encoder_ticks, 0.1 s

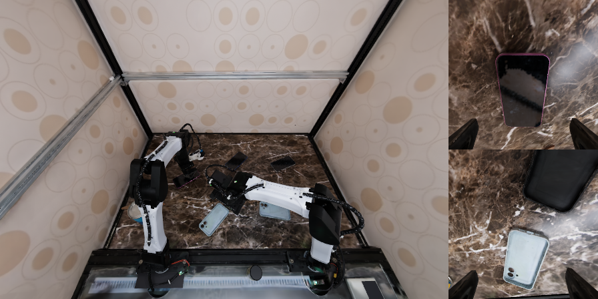R joints 59 111 88 -53 2 89, 217 54 91, 14 19 -97, -48 -84 -24, 95. L joints -7 122 101 -70 0 48, 402 257 74, -2 0 -100, -82 -57 1, 95. Camera -60 61 798, 64 -1 -77, -1 -100 1
2724,3314,3046,1448,2071,3063,95,1967,3437,3197,1251,2048,2594,95

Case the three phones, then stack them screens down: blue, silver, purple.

2793,3479,3274,1242,2058,3255,95,1967,3437,3197,1251,2048,2594,95
